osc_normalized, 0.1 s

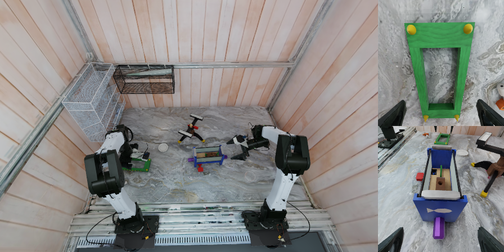R 334 -184 96, -5 90 -43, 100 8 5, 91. L 306 377 56, -1 0 -100, -99 11 1, 90. Camera -117 59 880, 63 -1 -78, -2 -100 0

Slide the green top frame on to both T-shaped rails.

[-0.001, -0.001, -0.003, 0.000, 0.000, 0.000, -1.00, 0.000, -0.001, -0.036, 0.000, 0.000, 0.000, -0.95]
